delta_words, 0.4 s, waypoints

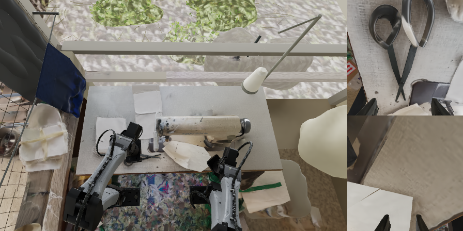R 244 995 136, -12 95 30, 59 31 -75, 31. L -135 936 174, 14 99 1, -12 0 99, 60. Camera 1018, 4 93 38, 100 -4 0

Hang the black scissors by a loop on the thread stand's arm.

R right 2 up 56 near 4 tipaway 1 ccw 2 tipright 2 open 1 L right 2 down 10 tipaway 0 close 5
